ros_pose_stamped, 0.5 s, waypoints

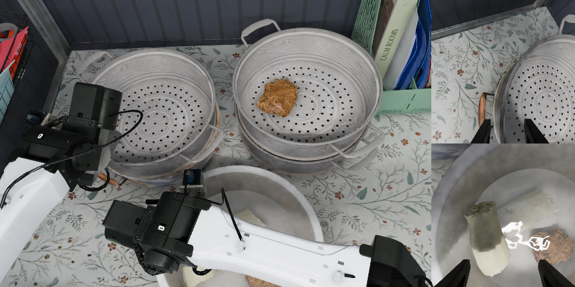R 173 101 129, 28 -4 -96, 4 -100 5, 75. L 327 318 190, 48 41 -78, 84 -48 26, 38. Camera 3 1 793, 48 11 -87, 6 -99 -10
right_pose: {position: {x: 0.1728, y: 0.1008, z: 0.1292}, orientation: {x: 0.990, y: 0.021, z: 0.141, w: 0.022}}
right_gripper: {position: 0.0753}
left_pose: {position: {x: 0.3267, y: 0.3178, z: 0.1901}, orientation: {x: -0.796, y: -0.506, z: -0.330, w: 0.046}}
left_gripper: {position: 0.0378}

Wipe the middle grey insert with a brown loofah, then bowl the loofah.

right_pose: {position: {x: 0.1747, y: 0.1049, z: 0.1316}, orientation: {x: 0.989, y: 0.024, z: 0.146, w: 0.016}}
right_gripper: {position: 0.0765}
left_pose: {position: {x: 0.3266, y: 0.3178, z: 0.1901}, orientation: {x: -0.796, y: -0.506, z: -0.329, w: 0.046}}
left_gripper: {position: 0.0382}
